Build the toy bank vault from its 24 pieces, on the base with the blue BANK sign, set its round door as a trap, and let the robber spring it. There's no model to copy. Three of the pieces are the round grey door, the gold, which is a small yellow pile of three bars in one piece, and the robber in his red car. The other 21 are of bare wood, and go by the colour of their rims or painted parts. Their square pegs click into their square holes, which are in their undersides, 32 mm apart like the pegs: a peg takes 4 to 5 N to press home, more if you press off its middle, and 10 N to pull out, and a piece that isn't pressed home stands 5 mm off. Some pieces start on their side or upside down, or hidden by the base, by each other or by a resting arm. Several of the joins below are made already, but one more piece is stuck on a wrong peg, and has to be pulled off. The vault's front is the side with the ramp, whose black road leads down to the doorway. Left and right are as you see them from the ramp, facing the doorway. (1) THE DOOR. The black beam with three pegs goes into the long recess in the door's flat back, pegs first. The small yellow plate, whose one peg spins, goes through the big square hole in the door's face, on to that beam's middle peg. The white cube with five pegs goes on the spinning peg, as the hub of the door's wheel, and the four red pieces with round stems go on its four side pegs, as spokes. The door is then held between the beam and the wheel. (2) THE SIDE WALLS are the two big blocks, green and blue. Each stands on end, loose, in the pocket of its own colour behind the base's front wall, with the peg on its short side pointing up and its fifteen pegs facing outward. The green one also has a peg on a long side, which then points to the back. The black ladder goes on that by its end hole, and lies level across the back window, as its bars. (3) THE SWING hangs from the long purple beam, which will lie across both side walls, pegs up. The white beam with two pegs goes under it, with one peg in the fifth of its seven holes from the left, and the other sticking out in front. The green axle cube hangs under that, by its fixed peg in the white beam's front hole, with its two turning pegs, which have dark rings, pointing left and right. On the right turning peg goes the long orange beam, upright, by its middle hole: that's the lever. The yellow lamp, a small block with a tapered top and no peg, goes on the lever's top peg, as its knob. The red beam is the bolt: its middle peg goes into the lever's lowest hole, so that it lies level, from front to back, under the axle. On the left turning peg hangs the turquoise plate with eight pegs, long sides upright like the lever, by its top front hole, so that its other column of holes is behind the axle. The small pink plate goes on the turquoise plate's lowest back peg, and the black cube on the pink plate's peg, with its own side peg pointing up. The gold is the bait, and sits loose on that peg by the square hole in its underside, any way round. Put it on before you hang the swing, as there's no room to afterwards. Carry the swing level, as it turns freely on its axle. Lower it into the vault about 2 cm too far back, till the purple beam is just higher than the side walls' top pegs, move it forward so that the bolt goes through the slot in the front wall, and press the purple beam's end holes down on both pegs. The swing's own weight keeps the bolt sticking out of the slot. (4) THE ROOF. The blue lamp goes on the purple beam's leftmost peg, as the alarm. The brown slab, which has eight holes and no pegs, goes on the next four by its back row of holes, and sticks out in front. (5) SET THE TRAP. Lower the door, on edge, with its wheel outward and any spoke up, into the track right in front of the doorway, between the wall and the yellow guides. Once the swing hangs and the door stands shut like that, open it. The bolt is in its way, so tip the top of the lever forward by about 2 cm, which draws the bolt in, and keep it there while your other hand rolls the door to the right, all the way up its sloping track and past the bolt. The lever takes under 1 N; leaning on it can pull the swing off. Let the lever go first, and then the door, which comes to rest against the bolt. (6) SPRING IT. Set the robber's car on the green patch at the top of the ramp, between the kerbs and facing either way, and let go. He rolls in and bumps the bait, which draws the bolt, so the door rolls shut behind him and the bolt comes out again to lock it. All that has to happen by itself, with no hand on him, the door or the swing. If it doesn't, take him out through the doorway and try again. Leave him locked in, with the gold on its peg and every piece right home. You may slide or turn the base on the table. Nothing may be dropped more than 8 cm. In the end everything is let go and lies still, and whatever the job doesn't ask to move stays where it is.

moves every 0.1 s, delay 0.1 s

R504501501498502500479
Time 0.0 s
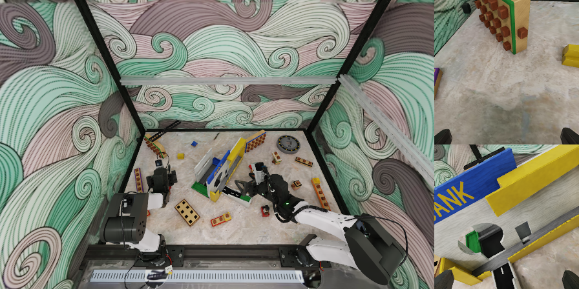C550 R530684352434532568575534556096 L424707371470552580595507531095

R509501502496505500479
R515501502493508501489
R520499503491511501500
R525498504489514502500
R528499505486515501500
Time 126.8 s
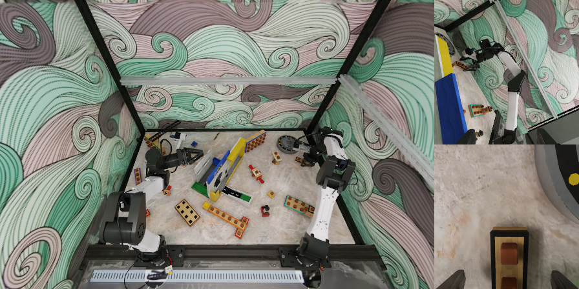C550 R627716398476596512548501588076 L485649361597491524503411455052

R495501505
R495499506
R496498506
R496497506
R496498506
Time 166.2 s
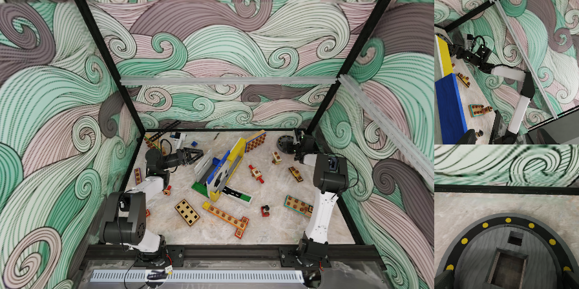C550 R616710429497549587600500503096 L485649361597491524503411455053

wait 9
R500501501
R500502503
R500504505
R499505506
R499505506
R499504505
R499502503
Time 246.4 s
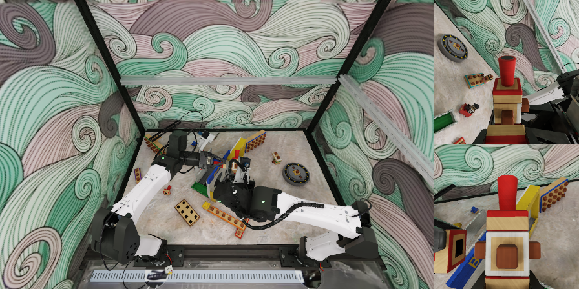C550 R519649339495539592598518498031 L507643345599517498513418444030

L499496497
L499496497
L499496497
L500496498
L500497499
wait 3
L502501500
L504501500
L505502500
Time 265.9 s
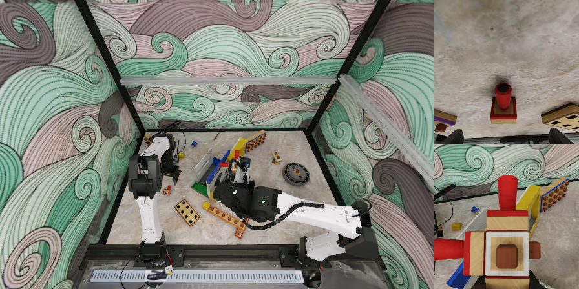C550 R519649339495539592598518498031 L435707356493592460598500481074

L498498489494500501500
L498499489494500501500
L498499489494500501500
L498499489494500501500
L498499490494500501500
L498499490494500501500
L498499489494500501500
L498499489494500501500
L498499489494500501500
L498499490494500501500
L499498490494500500500
L499499491495500500500
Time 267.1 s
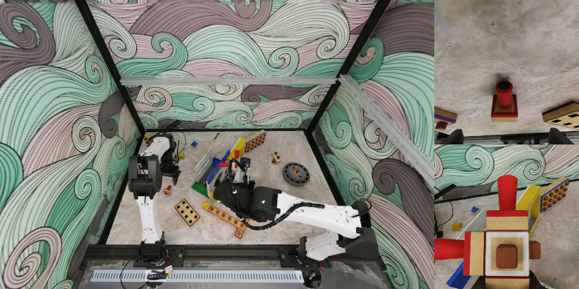C550 R519649339495539592598518498031 L435707355492591459598500481074

L499499492496500500500
L499499493496500500500
L499499493496500500500
L499499493496500500500
L499499493496500500500
L499499493496500500500
L499499494497500500500
L499499496
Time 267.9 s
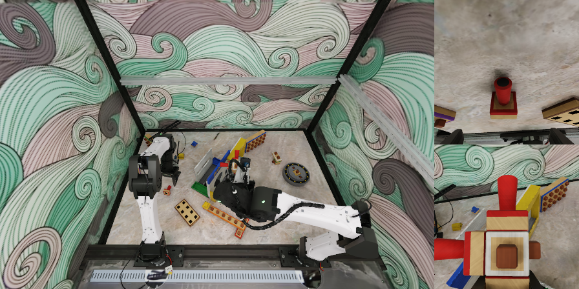C550 R519649339495539592598518498031 L435707354492590457598499481074

L498504495
L497509494
L496513492
L496514494
L497515497503500501500
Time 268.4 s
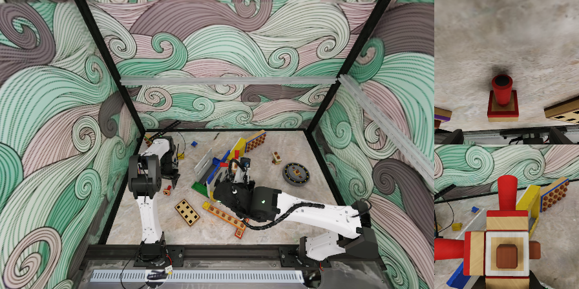C550 R519649339495539592598518498031 L434709351492588453598499481074

L498514498504500501500
L498512500505500501500
L499507503505500501500
L498504504506500500500
L499504503505500500500
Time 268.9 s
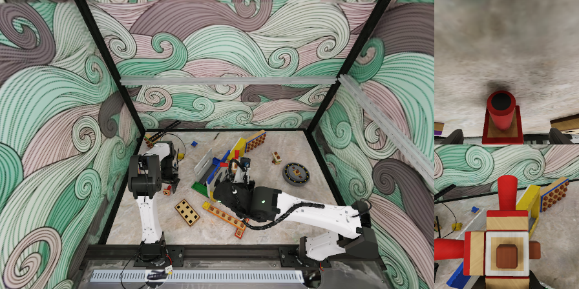C550 R519649339495539592598518498031 L433715348492588452598499481074

L499504501504500500500
L499503501505500500500
L499503502505500500500
L499502502505500500500
L499500504505500500500
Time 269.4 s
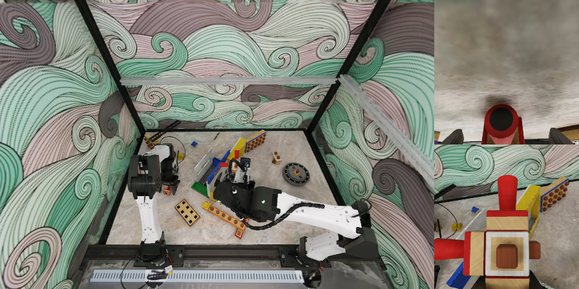C550 R519649339495539592598518498031 L433717347492587452598499481074

L499498504505500500500
L500497504505500501500
L500496503504500501500
L500496504504500501500
L500495504504500500500
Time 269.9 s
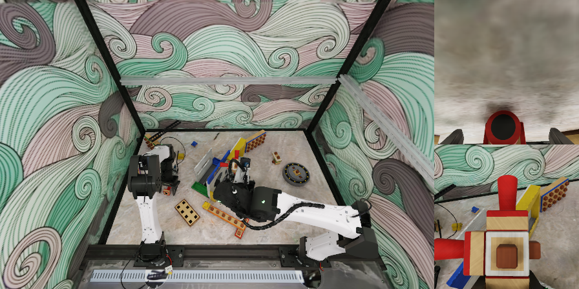C550 R519649339495539592598518498031 L432718347492588453598499481074

L500496504504500500500
L500495504504500500500
L500495504504500500500
L500495504504500500500
L500496504504500500500
L500496504504500500500
L500496504504500500500
L500495503504500500500
L500495503504500500500
L500496502503500500500
L500497502
L500498501
L500498501
L500498501502500500460
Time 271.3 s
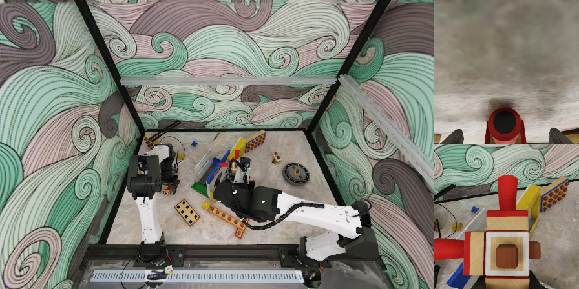C550 R519649339495539592598518498031 L432718347492588454598499481074

L500498501502500500460
L500498501502500500460
L500497501502500500464
L500497501502500500469
L500497501502500500469
